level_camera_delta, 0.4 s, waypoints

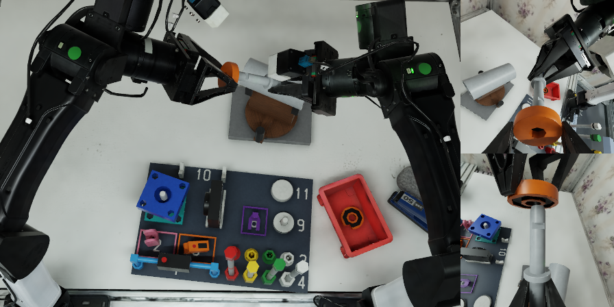R 81 682 368, -83 53 20, 6 -27 96, 14. L -6 641 356, 85 52 7, 36 -49 -79, 46. Camera 990, 1 94 34, 100 -1 0

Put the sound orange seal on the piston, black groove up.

R497499497500499501486 L497488499504500499454
